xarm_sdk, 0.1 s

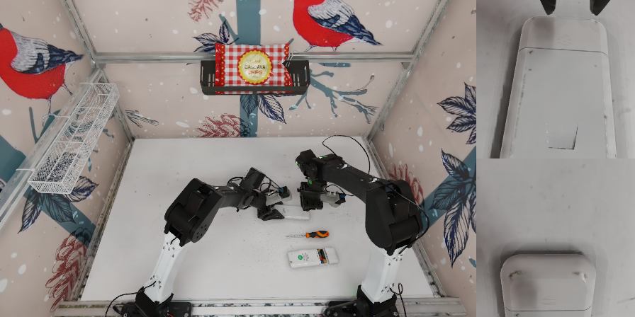R 335 -184 54, -2 3 -100, -100 8 2, 16. L 344 -96 15, -4 -81 -59, -100 4 2, 56. Camera -126 70 885, 64 -1 -77, -1 -100 0
right.set_servo_cartesian([335.2, -183.9, 54.1, 178.7, 1.6, -94.6])
right.set_gripper_position(143)
left.set_servo_cartesian([344.3, -96.4, 15.5, 178.0, -53.7, -90.4])
left.set_gripper_position(513)

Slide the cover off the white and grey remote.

right.set_servo_cartesian([336.1, -185.8, 31.6, 179.8, 0.3, -95.1])
right.set_gripper_position(142)
left.set_servo_cartesian([344.1, -96.5, 15.6, 177.9, -53.7, -90.3])
left.set_gripper_position(386)
